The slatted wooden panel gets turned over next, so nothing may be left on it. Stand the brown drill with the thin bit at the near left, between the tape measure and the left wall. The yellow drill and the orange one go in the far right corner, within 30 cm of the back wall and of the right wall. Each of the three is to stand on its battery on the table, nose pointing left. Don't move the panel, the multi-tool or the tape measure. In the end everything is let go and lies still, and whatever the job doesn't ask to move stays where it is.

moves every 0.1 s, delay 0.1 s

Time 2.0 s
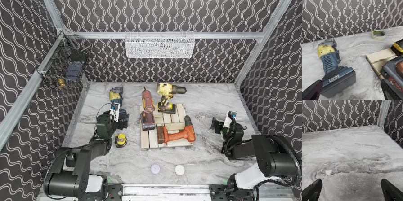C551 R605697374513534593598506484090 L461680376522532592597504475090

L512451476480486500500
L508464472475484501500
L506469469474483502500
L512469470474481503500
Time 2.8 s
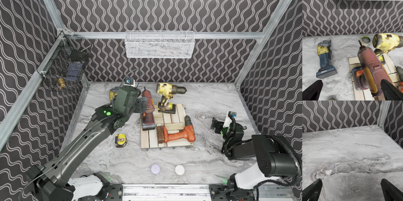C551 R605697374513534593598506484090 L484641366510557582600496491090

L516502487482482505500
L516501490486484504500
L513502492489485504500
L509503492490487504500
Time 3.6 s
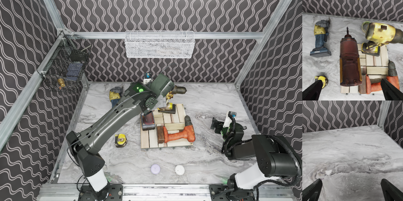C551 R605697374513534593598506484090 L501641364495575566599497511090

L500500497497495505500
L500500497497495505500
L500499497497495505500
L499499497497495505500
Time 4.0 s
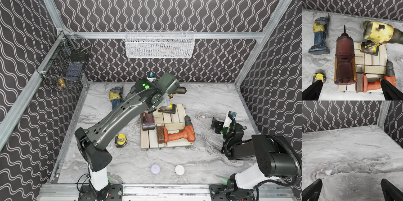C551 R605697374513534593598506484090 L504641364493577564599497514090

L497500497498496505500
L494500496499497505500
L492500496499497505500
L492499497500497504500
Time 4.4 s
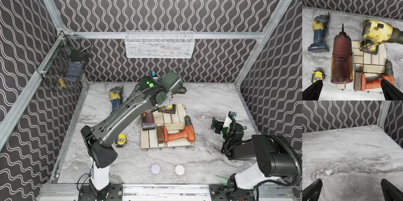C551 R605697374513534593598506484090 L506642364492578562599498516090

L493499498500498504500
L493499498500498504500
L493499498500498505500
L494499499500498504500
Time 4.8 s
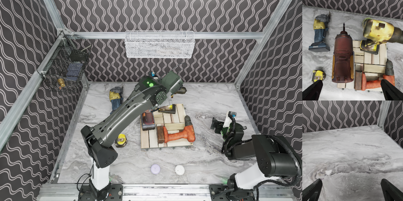C551 R605697374513534593598506484090 L505642364491578561599499517090

L496500499501499503500
L497500499
hold
hold
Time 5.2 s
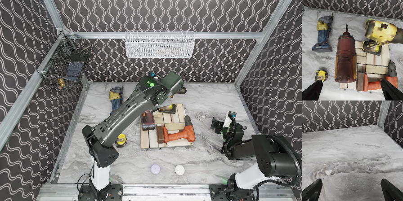C551 R605697374513534593598506484090 L504641364488578562598501518090

hold
hold
hold
hold
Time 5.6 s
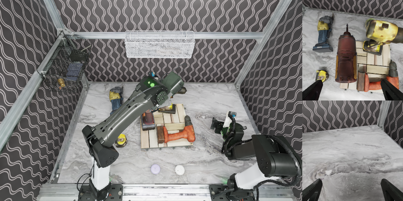C551 R605697374513534593598506484090 L504642364487578562598502518090

hold
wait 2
R499499499499501501500 L496509506
R498498498498502502500 L492521513
R497495497497504503500 L489530520
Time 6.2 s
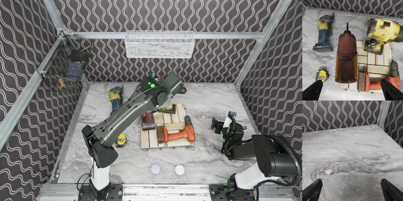C551 R605698373513536592598506483090 L503646363485578560598505518090

R496491497497505504500 L490530527502500497500
R498490499498505503500 L497520525503501495500
R498490500496507504500 L503514523503502494492
R497488500495509505500 L505511521503503494492
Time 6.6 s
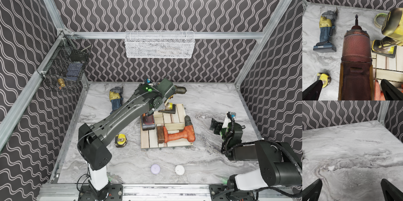C551 R603697371514540591598508481090 L498656369482578559598507521089

R495484499494510507500 L503513520502503495487
R496484496493512508500 L502515520501503496491
R498488494491513508500 L504508515501503496460
R497492492489513507500 L505502511501503496460
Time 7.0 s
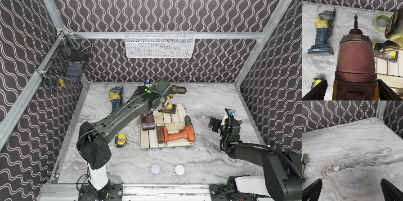C551 R599692371516545588596513475090 L497661374483578560598505521068

R498493491489513507500 L506500507500503496460
R498491490489513507500 L503500506500501498460
R498489489490513507500 L503500506500501497460
R498488489491513507500 L503500506500501497460
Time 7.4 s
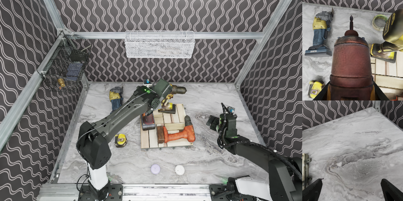C551 R597691370520556581592517465090 L498661374485578561598504519051

R497487489491513507500 L503500506
R497487489491513507500 L503500505
R497486489491513506500 L503491505
R498487488491513506500 L502481505501500497490
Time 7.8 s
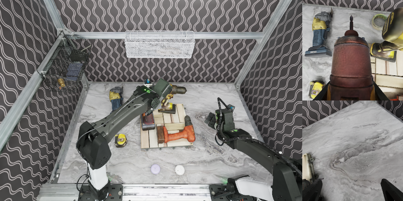C551 R593688368522564573587520456090 L498661374486578561598504517051

R498489487490513506500 L503467504
R497491487489513505500 L503453502502499498490
R500495489491511503500 L503454499504499498490
R499495489491510503500 L495443491507497497490
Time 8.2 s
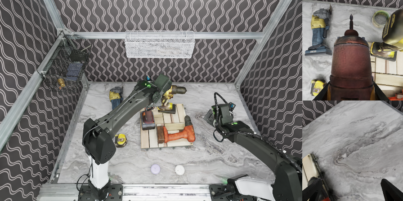C551 R591684366523572566581523447090 L498660377485583555598506517051

R499495488491511503500 L487431485511494497490
R498493492494509502500 L486432488513494498490
R501493494497507500500 L487437494516494498490
R502495492496507500500 L480442491518491498490
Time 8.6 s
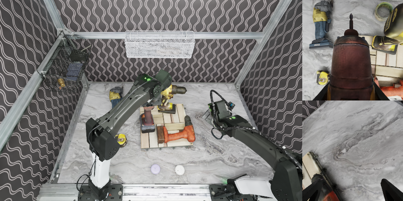C551 R588684364523577559576523440090 L497656372485587547598508518051

R499493493495507501500 L472443484520487498490
R496490494495507501500 L465440477521484498490
R498491495496506500500 L467439480522486499490
R498493493495506501500 L459437477522485500490
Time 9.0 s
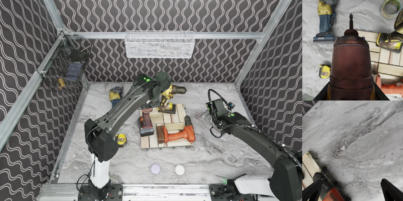C551 R586683363524581554572522435090 L494657367481589542596508526051

R500495494496505500500 L463438485523487501490
R497494494496505501500 L456442483523485502490
R494494494495506501500 L450445479523483504490
R495494495496505501500 L455448483522485504490
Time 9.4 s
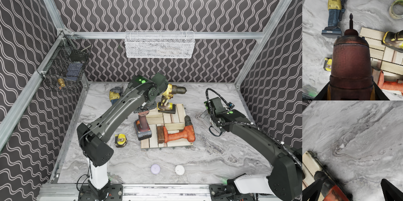C551 R586682362524583551570522431090 L489654362479589541594506534051

R494495494495505502500 L448448482522483504490
R494496491494506502500 L443449484523481504490
R491495491493506503500 L440452484524479504490
R489496491492507504500 L433452488524478505490
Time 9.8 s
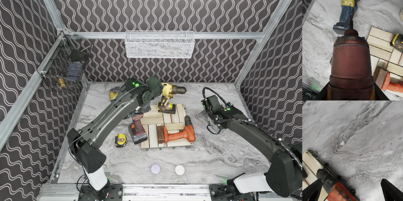C551 R583682362524585547566521428090 L481652355475588539589505545051

R494496491494506502500 L444453493523482507490
R493497490493506502500 L441455496522482508490
R493498490493505502500 L444457498522482508490
R489498490493506503500 L439460498521480507490
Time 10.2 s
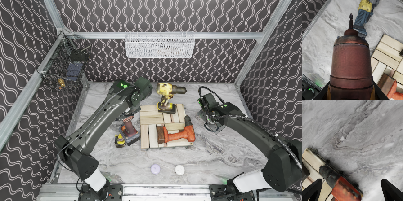C551 R579681361522588541561520424090 L469651352468587537581504559051

R488498490492507503500 L434460497520479509490
R487498489492507503500 L436460497519480510490
R487499489492507503500 L435461497518480511490
R487500487491507503500 L435462496516480513490
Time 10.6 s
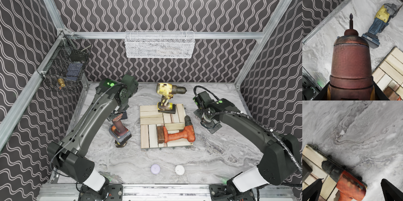C551 R574682360520591536556519419090 L455651352462587532568502574051

R488500488491507503500 L438462495515481513490
R486500488491507504500 L438463494514480515490
R484500487490508504500 L438464493513479516490
R487500487491507503500 L446465493513482517490
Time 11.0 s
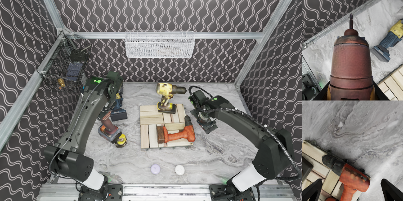C551 R568683359516595528549517415090 L440651352456587523550502587051

R484501487490507503500 L444466494512480519490
R483502485489508503500 L442468495511478520490
R479502485488509504500 L440471496511474521490
R478503484488509505500 L439472498511472523490
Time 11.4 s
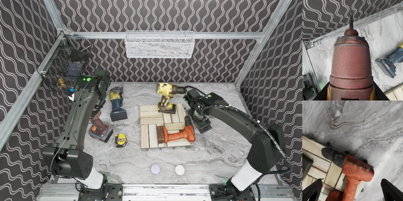C551 R561684358512597521543514411090 L428652351451586513531503595051

R479503483487510505500 L445472499510474525490
R479502482487510505500 L449471498510477526490
R478502483487510504500 L458474497508483525490
R479502482487510504500 L465476495505488525490
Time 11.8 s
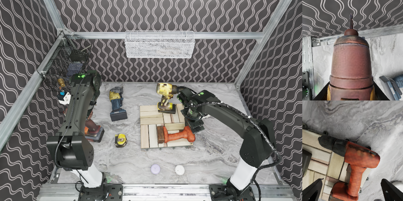C551 R554685357506599513535510407090 L419656352447585502511505599051

R481502482487509504500 L471482492504493524490
R484502483488508503500 L475488490502495523490
R488501484489507502500 L476489488502497523490
R490500485490506501500 L477484489503497523490
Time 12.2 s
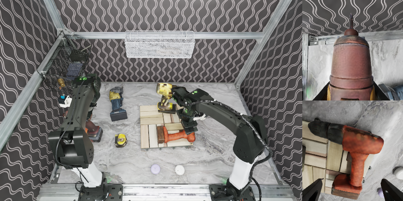C551 R545687355499600505527505404090 L416665353446584498505505600051

R496499486492504499500 L477478490505498523490
R501498487493503498500 L478480491504498522490
R504498488494502497500 L480484492503498519490
R505498489495501496500 L482488494502498517490
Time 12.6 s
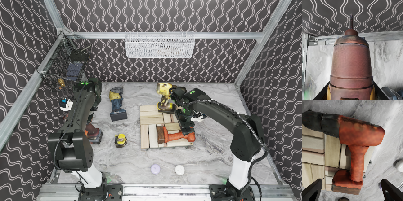C551 R543687354496600502523503403090 L416666352443582500505503600051

R506498490495500496500 L484491495501498515490
R506498490495500496500 L484492496501497515490
R506498491496500496500 L486495497500497513490
R505499492497500497500 L488497497500497511490
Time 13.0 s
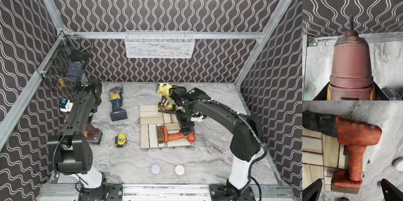C551 R543687353497600500523500403090 L416666351442582501505502600051

R504500495498500498500 L490500497500497509490
R503500498 L492502497500497507490
L492502498500497507490
L492502498499497507490
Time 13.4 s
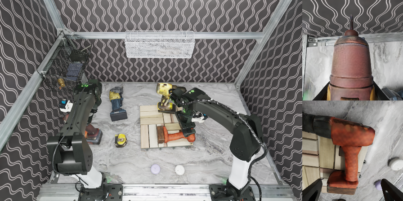C551 R544687351499600497523497403090 L416666351442581502505501600051

L492502498499497507490
L492502498499497507490
L492502498499497507490
L492502498499497507490
L492502498499497507490
L492502498499497507490
L492502498499497507490
L492502498499497507490
L492502498499497507490
L492502498499497507490
L492502498499497507490
R499511501 L492502498499497507540
R498522502 L492502498499497507540
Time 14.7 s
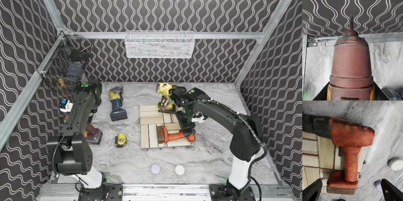C551 R544687352499600498523498403090 L416666351442581502505500600056

R498536501 L492502497499497507534
R498545502499501499500 L495502493496499506500
R497539503 L497502491494499504500
R496534504 L497502492494500503500
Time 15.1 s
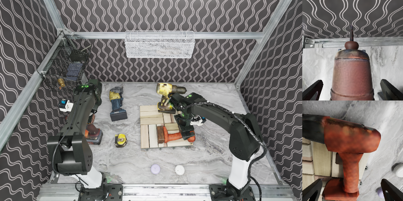C551 R544696351500600496523496403090 L414666353439579504503497600089

R497528504 L498503492494500503500
R498527502 L506492492494500503500
R499528501 L515482492495500502500
R500525500 L525473494498501501500
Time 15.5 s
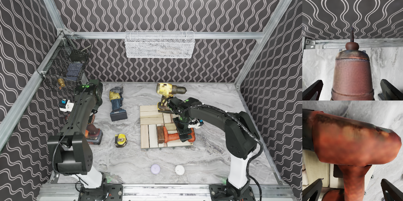C551 R543704352500600497522497403090 L414666352437578503502498600089

R500522500 L534464495503503500500
R500519499 L534463493505503500500
R501514498500501500460 L536473496501509502500
R502511497500501500460 L538482499498514504500
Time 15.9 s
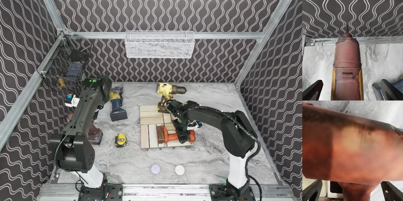C551 R543709353499600498522498403081 L423658354436576509505493600089

R502507497499501500460 L531489500497513504500
R502506498500500500460 L531492504495516505500
R501506498500500500460 L532494508494518506500
R501506498500500500460 L538494511495523508500
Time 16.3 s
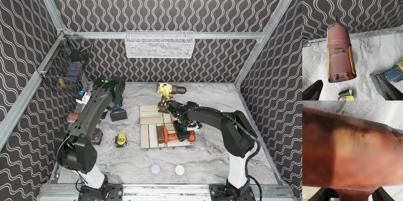C551 R543710352500600497522497402057 L434656356435574517520495598089

R501506498 L544495514497526508500
R502506499 L530493509498520506500
R502506498 L523495508498517505500
R501506498 L521498507497516505500
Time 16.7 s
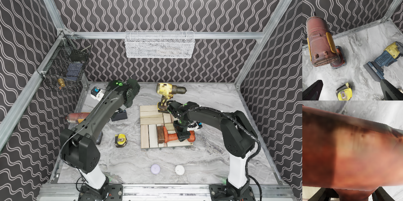C551 R543710352499600497522498402057 L446656361435570531541497591089

R504497498 L516498504497513504500
R506487499 L512497501497509503500
R514475500 L505497499497506502500
R520463501 L503497497497504502500
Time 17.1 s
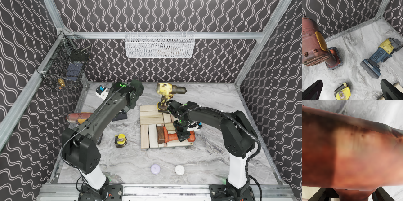C551 R543710352499600497522498402057 L450656363436568537548498588089

R522459501 L503497497497504502500
R528454503 L503497496497504502500
R527450504 L503498496497503501500
R523447506504498502490 L502498496497502501500
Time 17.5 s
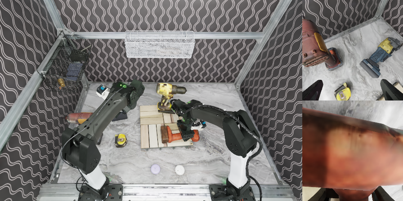C551 R550709352503600492520492402056 L450656363436567537550499587090

R517447507506498504490 L500498497
R508449507507497506490 L500498498
R503451508508497507490 L501498500
R501452508508497507490 L501498501
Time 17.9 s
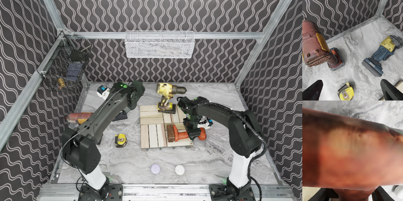C551 R558705352506599490519489402056 L450656362436568536551503586090

R501453508508498507490 L501498501
R502454508508498507490 L501498501
R502454507508498507490
R502454507508498507490
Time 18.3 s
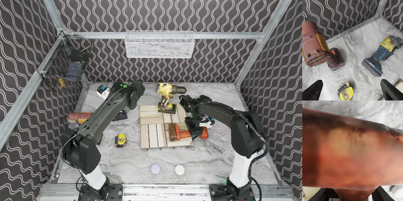C551 R560703353505599490520489403056 L450655362436568537551502586090

R500455507508498507490
R498456507508498507490
R496458507508498507490
R495459506508498507490
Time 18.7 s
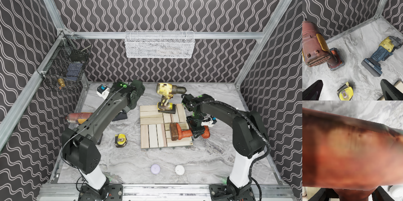C551 R562702353505599490520489403056 L450655362436568537551502586090

R495459506508499507490
R494459506508499507490
R494459506508499507490
R494462506508499506490
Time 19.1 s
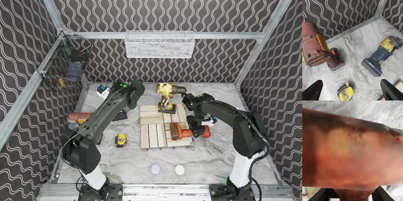C551 R562700354505599490521490403056 L450655362436568537551502586090

R495472504507499505490
R497485501504500504490
R498496500
R498502501
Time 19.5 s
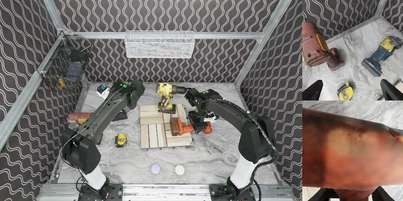C551 R561691354500600497522497402056 L450655362436568537551502586090

R498503503
R498503504
R498503504
R498503504
R499503503
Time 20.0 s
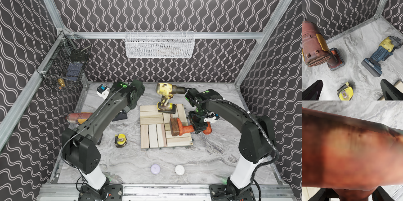C551 R561691354500600497522497402056 L450655362436568537551502586090

R500503501
R500503500
R500503499
R501503499
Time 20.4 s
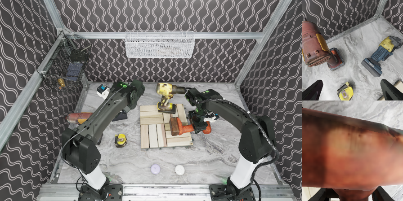C551 R560691355499600498522498402056 L450655362436568537551502586090

R501503498
R508498501501497497490 L503502501501501500500
R515494504504495494490 L506502502502503501500
R527486509508491490490 L509504504503504502500
R537479513512488487490 L511505504503505503500
R534477511512489488490 L507505504503504504500
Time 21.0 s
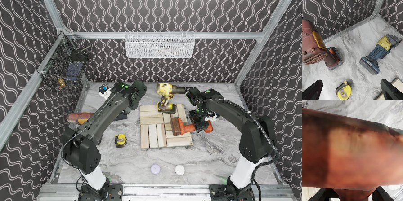C551 R563691356503600500526499403056 L453656363438568539554500584090

R537472512514488487490 L507504505504505505500
R539471513515487486490 L508504506505505506500
R534475512513488487490 L507502506505505507500
R538474516515487485490 L509501507507506507500
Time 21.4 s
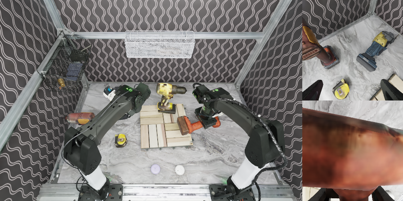C551 R573685359510599510536506407056 L457658363439566544558500581090

R540471520518486484490 L510501508507507508500
R535474519517488485490 L508501507507506507500
R537470523519488484490 L510499508508506507500
R538468529521487483490 L511500509508507508500
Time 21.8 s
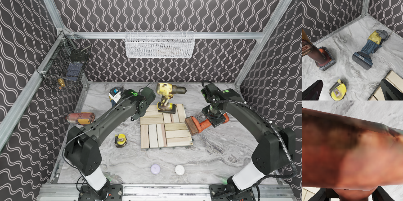C551 R583680361517596520548509413056 L462660365440563550563499577090

R533472530520489485490 L509499508507506507500
R536470536522489484490 L510500508508506507500
R537468542524489483490 L510500509508506508500
R531469541523490485490 L508500508507506507500
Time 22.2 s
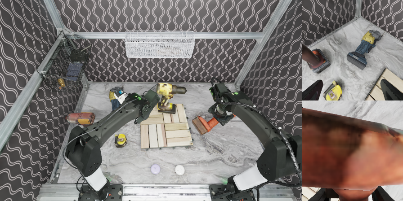C551 R593677365523592531561512422056 L467662366442558557569498572090

R533466546526490483490 L510500508508506507500
R533463552528490483490 L511500509508506507500
R529463551528491485490 L510499508508506507500
R532459556530492484490 L511499508508506507500
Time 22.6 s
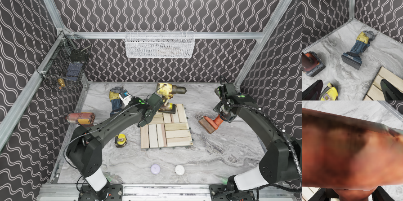C551 R600677370526588540570511430056 L471663368444554563574498567090

R532456560533491483490 L511500509508506508500
R524456553531494486490 L507499507507504507500
R521453551530495488490 L506498507507503506500
R522450556532494488490 L507499507507504506500
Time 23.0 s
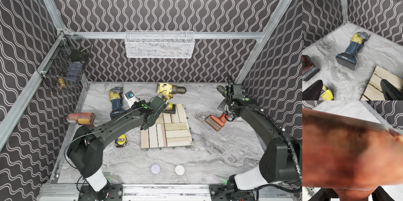C551 R609677377530581550579509439056 L475664370447549569579498562090

R518451551531495490490 L505500505506503506500
R523451557533494489490 L508502506506504506500
R522452556532495489490 L508500506507503506500
R526450563535493488490 L511502507508505506500
